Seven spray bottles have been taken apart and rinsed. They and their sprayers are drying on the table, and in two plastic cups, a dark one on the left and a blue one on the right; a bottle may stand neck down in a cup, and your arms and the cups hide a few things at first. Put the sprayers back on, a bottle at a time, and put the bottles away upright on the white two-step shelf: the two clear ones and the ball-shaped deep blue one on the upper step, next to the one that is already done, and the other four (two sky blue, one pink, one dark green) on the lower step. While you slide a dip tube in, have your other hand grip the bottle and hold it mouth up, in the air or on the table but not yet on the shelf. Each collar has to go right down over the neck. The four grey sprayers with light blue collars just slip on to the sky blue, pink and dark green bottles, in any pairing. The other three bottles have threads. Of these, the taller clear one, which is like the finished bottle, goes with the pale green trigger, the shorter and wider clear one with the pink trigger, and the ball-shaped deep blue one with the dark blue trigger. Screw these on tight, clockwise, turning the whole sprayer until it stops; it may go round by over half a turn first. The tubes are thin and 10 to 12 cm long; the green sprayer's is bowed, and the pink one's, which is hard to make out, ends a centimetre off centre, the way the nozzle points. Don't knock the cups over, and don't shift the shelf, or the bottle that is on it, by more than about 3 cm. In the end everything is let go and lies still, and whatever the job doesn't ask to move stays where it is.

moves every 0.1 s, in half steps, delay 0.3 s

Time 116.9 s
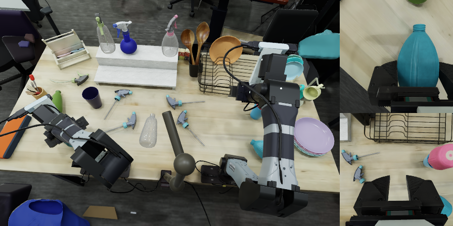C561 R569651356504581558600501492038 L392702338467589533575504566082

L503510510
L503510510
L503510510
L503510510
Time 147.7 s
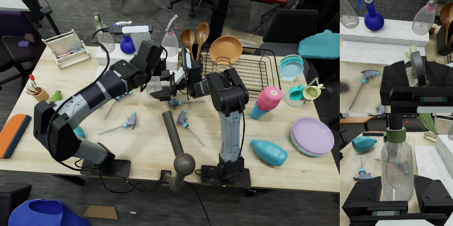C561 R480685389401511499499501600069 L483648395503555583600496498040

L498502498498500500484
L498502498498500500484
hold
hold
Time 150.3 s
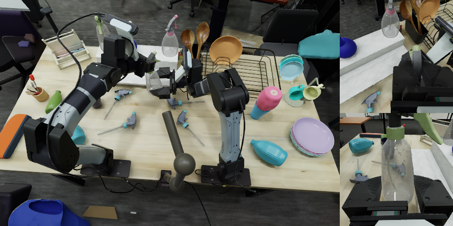C561 R480682391400509502501497600070 L484645394553549569581495441016

R500512498498508498490 L504508500
R502514498496508498490 L506504498496498504490
R502518496496508496490 L504502500496498504490
R502520498496506496490 L504498500496498504490
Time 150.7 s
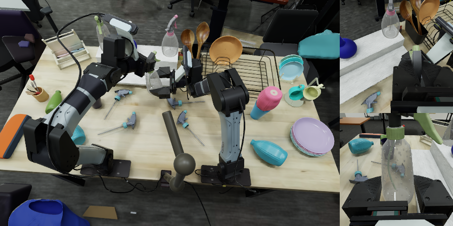C561 R480682391400509502502496600070 L484645394553548570581495441016

R502522498496506496490 L504496502
R500522500496506494490 L506496502498498504490
R500526502496506494490 L504500504
R500526504496506494490 L502500506
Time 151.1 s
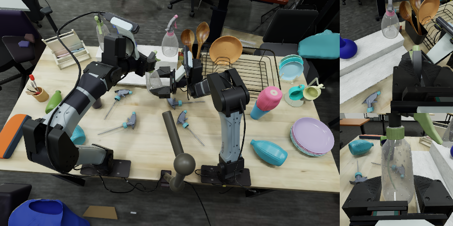C561 R480681391400508502502496600070 L485644394553549570581496442016

R500524504496506494490 L502498508
R500524504496506496490 L502498508
R500520504498504496490 L504494506
R500516506 L502492506
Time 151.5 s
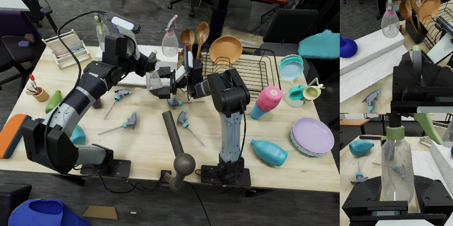C561 R480681390400508503502497600070 L485644393552550570581497442016

R498514506 L502488506
R500512506 L500486506
R500510508 L500486504
R500510506 L500486504
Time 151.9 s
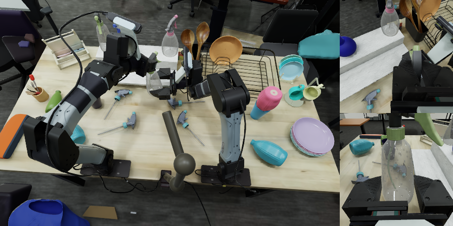C561 R480682390400509503503498600070 L485645394551552569581496442016

R500508506 L500486504
R502508506 L500486504
R502508506 L500486504
R500508504 L500486504
R500510500498496498490 L502506500500506500490
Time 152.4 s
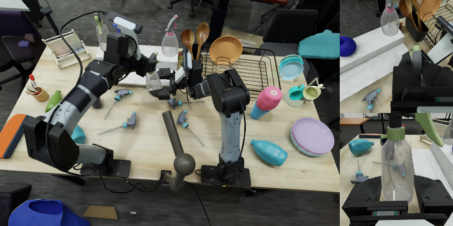C561 R480682390400509503503498600069 L486645394551552568581497442016

R500510494496492498490 L502524498494512500490
R500510492494486498490 L504524496494518500490
R501510488492482498490 L510524493494524500490
R501508484494476500490 L513520487496530502490
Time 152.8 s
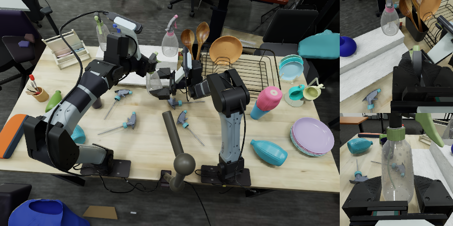C561 R480682391401510504503496600069 L485645394551552568581497442016

R501504476492472502490 L517518481498534502490
R502502468490468505490 L523516475498540504490
R500500500500500500490 L500500500500500500490
R500500500500500500490 L500500500
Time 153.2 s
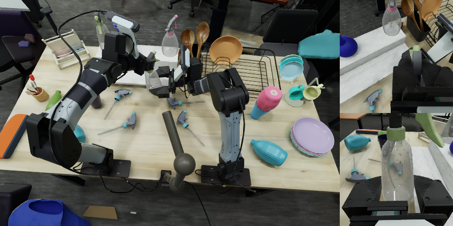C561 R479684394401513503503495600069 L483646396552553567581495441016

R502500494
R502496492496496502490
R501496490494496502490
R501496490494496502490
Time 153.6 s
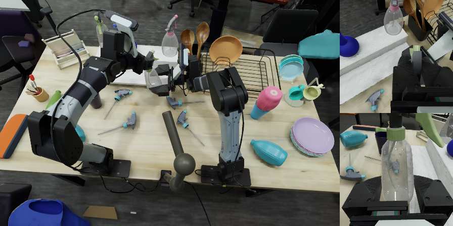C561 R479684396401516504503491600069 L482647398552554567581495441016

R501496490494496502490
R501496490496496502490
R499496490496496502490
R499496490496496502490
R500498492 L500498498502502500514
R502498492
R500498492 L499502490496504500516
R500496492492496502490 L499520480488504505500
R505490514492510500490 L496520472480506507509
R510488533492524496490 L492508466478506507507
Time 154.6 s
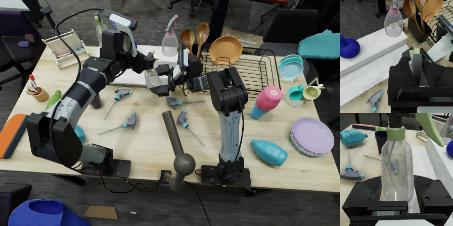C561 R479685396401516504503489599069 L482645397552551568581496441030

R524476561492548494490 L467498458475498514508
R539458582494568492490 L445498451471490518505
R554422599498590498490 L412524433459478524513
R565388610506604502490 L391550418450470531511
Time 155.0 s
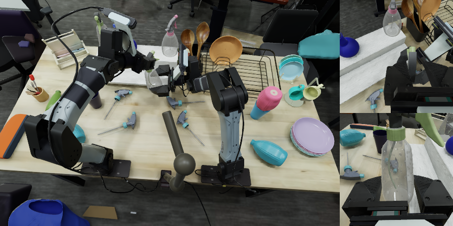C561 R479686397402518509507492599069 L482642395553553567580495441040

R555368609511608511490 L370580403438462534520
R540366602513606517490 L358598396430456536515
R511372591513600523490 L349604393424452535522
R497382584514596527490 L351604389422450533515
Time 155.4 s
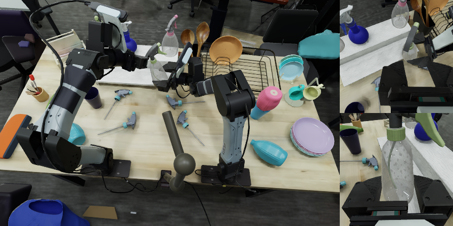C561 R487682408414525545545495589069 L471638389542562566587495450057

R485390589518596527490 L353598388422448531516
R480388597524596529490 L357596388419446527509
R488420605523600525490 L359594390417446523507
R502458600519602521490 L361592388415444519500
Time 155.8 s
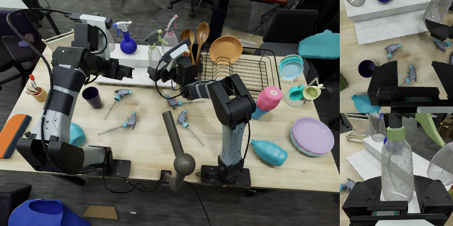C561 R484671417439520577577494563069 L449647378516582555597498475084

R520488593517596519490 L367588388416444511500
R531500584517588519490 L375584389418444503500
R538510570515570521490 L384586397423446492500
R535514558515554521490 L392590404431448482500
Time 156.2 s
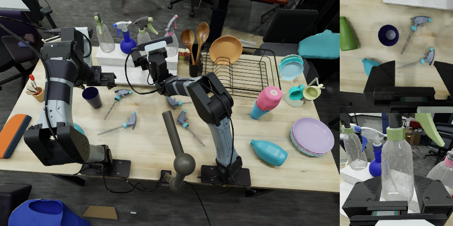C561 R474663431473507596596494527069 L427658368495595530600504505092

R524514541513530519490 L403598412442450471500
R508510530513512517490 L411604417452450463500
R505502520513506515490 L435598418460456460500
R505494516511506515490 L459592418463464458500
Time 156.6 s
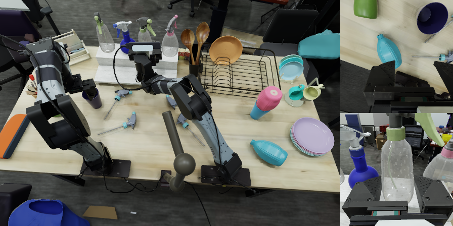C561 R475670443503502600600496498069 L405671359493600501593507537092

R507502512507506512490 L495566420466476462500
R509508510502506508490 L517546423468484466500
R508508508502506506490 L534526436472494470500
R508508508500506506490 L539516448474498473500
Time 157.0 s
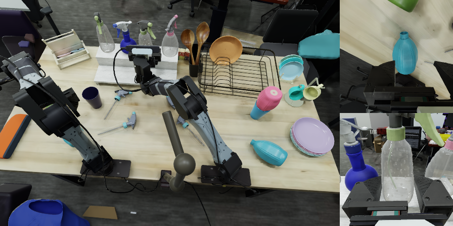C561 R474673445505499600600498495069 L387685351505599488579503561092

R508508508500506506490 L541514453476502473500
R508508508500506506490 L543514455476502473500
R508508508500506506490 L543514455476502473500
R508508508500506506490 L543514455476502473500
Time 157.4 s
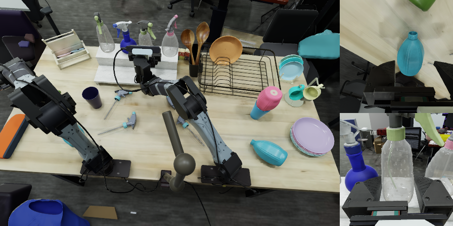C561 R474673445505499600600499495069 L385687348509599486576503565092

R508508506500504504490 L542510457479502475500
R508508504 L538500462483502481500
R506508502 L528492470487500487500
R506508502 L523490479491500490500
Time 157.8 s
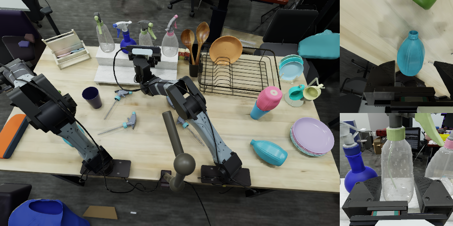C561 R474673445506498600600501494069 L386690346513598482576502565092

R504508502 L515492485494500492500
R504508502 L510494491
R504508502 L504498498
R504508502
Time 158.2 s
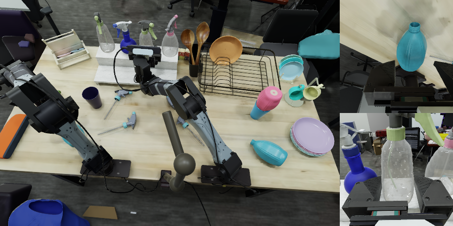C561 R474673445507498600600502493069 L390690343518596477577501564092

R502508502 L496500502
R502506502 L496500504
R502506500 L496500504
R502506500 L496500504
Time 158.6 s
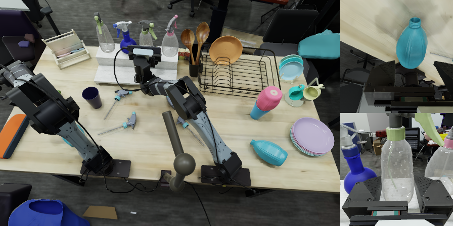C561 R475673446507498600600502493069 L391689342520595475577500564092

R502506500 L496500504
R502506500 L496498504
R502506500 L496498504
R502506500 L496498502
R502506500
R502506500
R502506500
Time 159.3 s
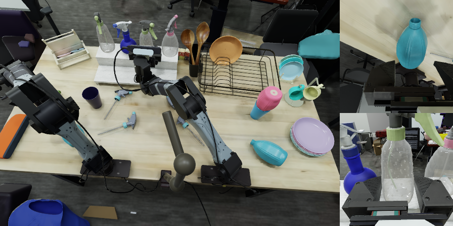C561 R475673446507498600600502493069 L391689342520595475577500564092

R500506500498500500514
R502506500498500498512
R502506500498500498511
R496492496
R486472493508498508500
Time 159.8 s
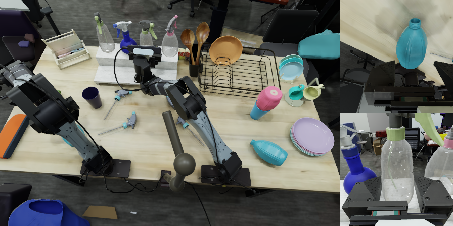C561 R475674446507499600600501493075 L391689342520595475577500564092

R484466493508498508500
R486466495506498506500
R486470495504498504500
R488458497502498502500
